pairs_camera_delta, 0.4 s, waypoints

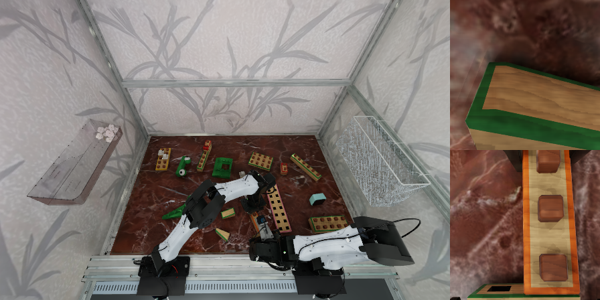R 157 382 801, -18 11 98, 95 -24 20, 89. L 131 300 881, 5 76 65, 95 -25 21, 31. Camera 886, -1 -64 -77

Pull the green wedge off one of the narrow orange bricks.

R: position x=-2 y=+4 z=+5 rotation rx=-0.4 ry=-0.2 rz=-0.6 grip=-1 | L: position x=-5 y=+8 z=+7 rotation rx=-0.5 ry=-1.1 rz=+1.0 grip=-31
